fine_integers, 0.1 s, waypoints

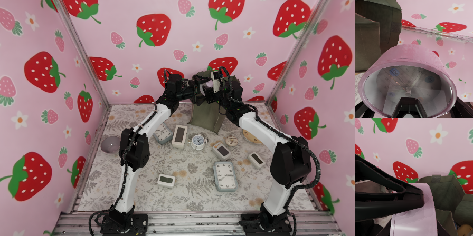R 531 -82 335, 89 43 -15, 44 -90 -3, 35. L 515 -79 340, 36 -93 -6, 17 0 98, 95. Camera -135 56 886, 65 2 -76, 0 -100 -2
53149,-8190,33516,-21235,-4624,-18133,3530,51547,-7919,33965,15785,4290,1567,9520

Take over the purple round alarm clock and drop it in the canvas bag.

53520,-8660,34612,-21311,-4429,-18176,0,51103,-3636,34261,15595,4536,2125,9520
